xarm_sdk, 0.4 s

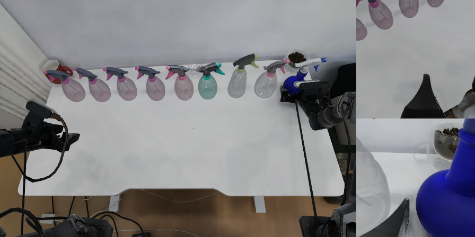R 557 -407 33, 91 5 -41, 6 -100 0, 97. L 275 380 273, 50 -26 -83, -46 -89 0, 55. Camera 2 -1 850, 47 9 -88, 0 -100 -10
right.set_servo_cartesian([556.8, -407.0, 33.1, 180.0, -66.1, 3.2])
right.set_gripper_position(830)
left.set_servo_cartesian([275.3, 380.4, 272.8, 180.0, -34.1, -27.1])
left.set_gripper_position(470)

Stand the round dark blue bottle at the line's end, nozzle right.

right.set_servo_cartesian([497.9, -410.9, 65.4, 179.5, -65.5, 3.6])
right.set_gripper_position(834)
left.set_gripper_position(481)
